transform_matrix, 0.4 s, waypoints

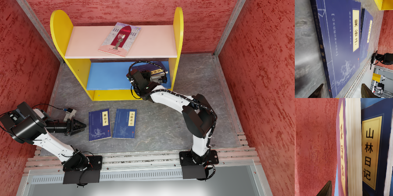R 432 -56 197, 88 -16 -44, -46 -9 -88, 31. L 187 321 49, 13 -85 -52, 4 -51 86, 49. Camera -125 -50 919, 49 0 -87, -4 -100 -2
right matrix: -0.104 -0.457 0.884 0.432 -0.982 -0.094 -0.164 -0.056 0.158 -0.885 -0.439 0.197; gripper: 0.031
left matrix: 0.991 0.044 0.129 0.187 0.133 -0.514 -0.847 0.321 0.029 0.856 -0.515 0.049; gripper: 0.049

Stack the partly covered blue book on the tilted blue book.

right matrix: -0.055 -0.498 0.865 0.401 -0.979 -0.142 -0.144 -0.066 0.194 -0.855 -0.480 0.181; gripper: 0.032
left matrix: 0.986 0.085 0.146 0.187 0.169 -0.435 -0.884 0.317 -0.011 0.896 -0.443 0.064; gripper: 0.047
